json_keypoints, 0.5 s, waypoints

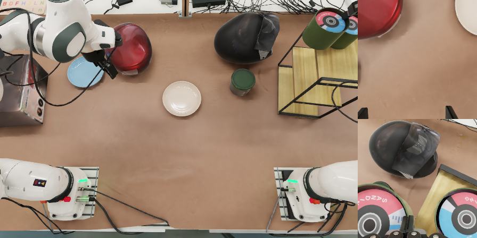R 488 -496 501, 31 19 -93, 35 -93 -8, 3. L 416 324 301, 0 1 -100, -64 -77 0, 88. Camera -37 23 1038, 32 1 -95, 0 -100 -2
{"right": {"points": [450.6, -518.8, 612.6, 483.8, -485.1, 501.7, 491.8, -506.7, 499.9]}, "left": {"points": [415.5, 323.7, 421.2, 381.0, 282.7, 301.0, 450.1, 365.9, 301.5]}}

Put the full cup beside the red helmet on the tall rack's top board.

{"right": {"points": [404.6, -597.2, 654.9, 443.0, -565.0, 545.4, 449.8, -584.0, 544.1]}, "left": {"points": [415.5, 323.8, 421.3, 380.7, 282.6, 301.1, 450.2, 366.1, 301.4]}}
